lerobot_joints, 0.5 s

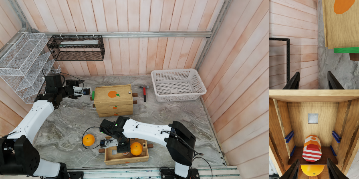R joints 66 102 78 -67 0 -29, 135 -13 89, 0 -1 -100, 100 8 0, 51. L joints 0 84 70 -18 27 90, 436 226 249, 75 -45 -49, -54 1 -84, 46. Camera -119 -62 882, 63 -1 -77, -2 -100 0
{"right_j1.pos": 65.7, "right_j2.pos": 102.4, "right_j3.pos": 78.5, "right_j4.pos": -66.7, "right_j5.pos": 0.3, "right_j6.pos": -29.2, "right_grip.pos": 54, "left_j1.pos": -0.4, "left_j2.pos": 83.8, "left_j3.pos": 69.8, "left_j4.pos": -18.1, "left_j5.pos": 26.5, "left_j6.pos": 90.3, "left_grip.pos": 49}

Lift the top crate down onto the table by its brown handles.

{"right_j1.pos": 48.8, "right_j2.pos": 104.3, "right_j3.pos": 106.6, "right_j4.pos": -90.3, "right_j5.pos": -7.9, "right_j6.pos": -47.7, "right_grip.pos": 45, "left_j1.pos": 2.8, "left_j2.pos": 100.4, "left_j3.pos": 96.7, "left_j4.pos": -59.2, "left_j5.pos": 36.8, "left_j6.pos": 91.4, "left_grip.pos": 44}
